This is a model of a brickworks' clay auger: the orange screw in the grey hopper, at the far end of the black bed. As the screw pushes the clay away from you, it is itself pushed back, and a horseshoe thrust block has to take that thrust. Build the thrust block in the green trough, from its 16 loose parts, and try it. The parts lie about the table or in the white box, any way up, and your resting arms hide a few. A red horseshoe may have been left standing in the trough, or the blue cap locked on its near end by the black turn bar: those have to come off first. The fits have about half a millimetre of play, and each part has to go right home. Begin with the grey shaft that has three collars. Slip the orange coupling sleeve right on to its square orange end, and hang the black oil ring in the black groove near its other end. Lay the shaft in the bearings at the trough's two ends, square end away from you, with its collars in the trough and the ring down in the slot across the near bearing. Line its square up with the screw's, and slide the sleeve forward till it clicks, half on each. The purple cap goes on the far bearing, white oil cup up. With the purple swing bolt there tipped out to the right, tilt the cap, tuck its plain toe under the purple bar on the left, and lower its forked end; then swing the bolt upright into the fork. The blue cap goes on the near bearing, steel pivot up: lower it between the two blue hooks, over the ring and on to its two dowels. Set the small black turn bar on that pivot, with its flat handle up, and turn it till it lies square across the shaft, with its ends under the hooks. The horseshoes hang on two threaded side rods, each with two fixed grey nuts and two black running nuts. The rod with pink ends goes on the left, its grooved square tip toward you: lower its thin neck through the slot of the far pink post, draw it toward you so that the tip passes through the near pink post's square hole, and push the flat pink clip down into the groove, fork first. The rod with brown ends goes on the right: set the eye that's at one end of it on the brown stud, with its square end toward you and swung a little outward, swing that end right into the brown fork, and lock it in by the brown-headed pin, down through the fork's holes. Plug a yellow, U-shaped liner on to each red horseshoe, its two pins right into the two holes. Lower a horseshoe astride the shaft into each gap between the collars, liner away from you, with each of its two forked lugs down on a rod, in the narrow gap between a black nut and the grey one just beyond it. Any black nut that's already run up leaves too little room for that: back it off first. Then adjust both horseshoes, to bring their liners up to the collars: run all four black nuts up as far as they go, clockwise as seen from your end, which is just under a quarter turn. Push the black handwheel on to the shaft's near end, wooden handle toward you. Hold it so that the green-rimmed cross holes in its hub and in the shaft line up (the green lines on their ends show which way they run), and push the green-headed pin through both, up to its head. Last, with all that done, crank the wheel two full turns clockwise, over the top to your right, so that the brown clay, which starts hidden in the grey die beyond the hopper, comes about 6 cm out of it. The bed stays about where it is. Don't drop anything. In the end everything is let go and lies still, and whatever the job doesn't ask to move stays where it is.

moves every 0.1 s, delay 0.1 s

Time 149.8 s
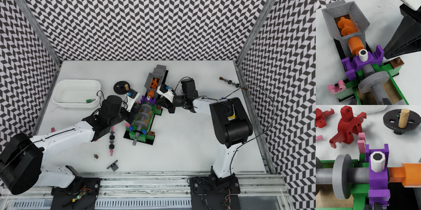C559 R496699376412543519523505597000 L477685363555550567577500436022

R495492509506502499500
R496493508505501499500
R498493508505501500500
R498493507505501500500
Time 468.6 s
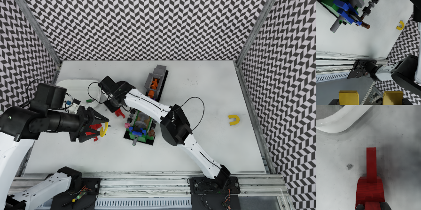C559 R441705376464587534569500572014 L451648319571568519555430547057

hold
hold
hold
R501487500
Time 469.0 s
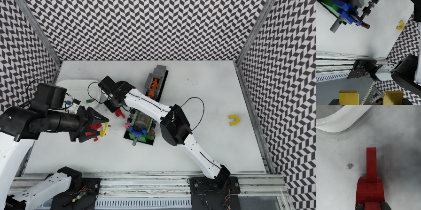C559 R441705376464587534569500572014 L451648319571568519555430547057

R502475500
R503461504504499501490
R504454508508498502490
R506454509510498502490
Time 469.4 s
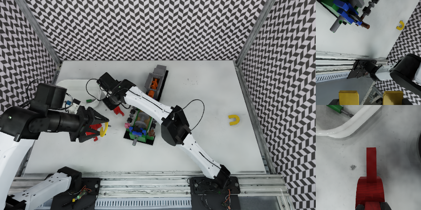C559 R440696377462585535568500573014 L451648319571568519555430547057

R507464507509498501490
R507452511512497503490
R507437516517496506490
R507424519521496508490
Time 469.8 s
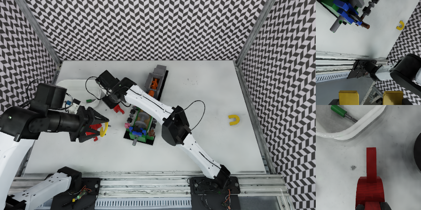C559 R441692378461584537564496577014 L451648319571568519555430547057

R505430517519497508490
R502440515516498508490
R503444513517497506490
R505440513519496506490
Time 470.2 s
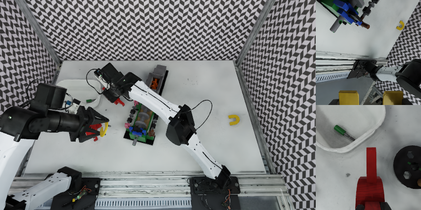C559 R442682380456579543562491578014 L451648319571568519555430547057

R507430514521496507490
R509418515524495508490
R507429513521497508490
R509431511521496506490
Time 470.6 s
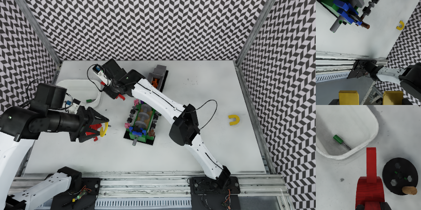C559 R443669383450570551556481580014 L451648319571568519555430547057

R510439509520496505490
R513436509522495504490
R517429508525495504490
R515428508524496505490
